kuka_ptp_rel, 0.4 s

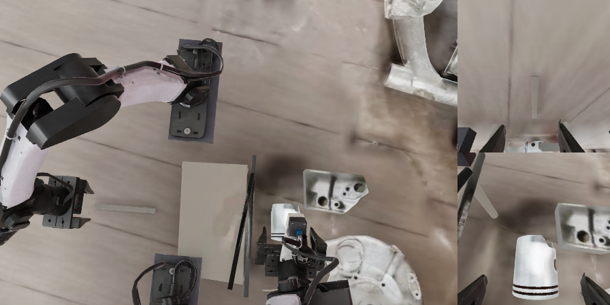R joints 14 103 34 -9 -47 -74, 225 -48 93, -4 74 -67, 100 5 0, 91. L joints -134 123 78 -59 -12 44, -200 -28 86, 31 2 -95, -1 100 1, 50. Camera 105 -73 1089, -2 18 -98, 100 9 0

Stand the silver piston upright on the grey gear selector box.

R: PTP_REL {A1 1.14, A2 6.63, A3 -0.06, A4 7.21, A5 0.11, A6 0.98}
R: GRIP(91.8)
L: GRIP(50.2)
